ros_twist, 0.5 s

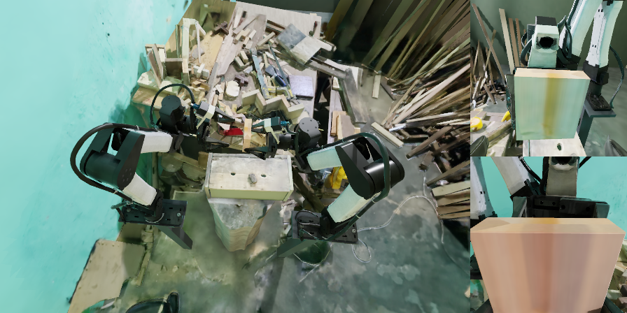R 228 -4 317, -3 100 1, 100 3 3, 73. L 233 62 343, -11 -99 0, -99 11 2, 92. Camera -199 13 1020, 45 3 -89, 9 -100 2

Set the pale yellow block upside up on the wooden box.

right_twist: {linear: {x: -0.001, y: 0.000, z: -0.001}, angular: {x: -0.01, y: 0.00, z: 0.00}}
right_gripper: {position: 0.060}
left_twist: {linear: {x: 0.000, y: 0.000, z: 0.000}, angular: {x: 0.00, y: 0.00, z: 0.00}}
left_gripper: {position: 0.092}
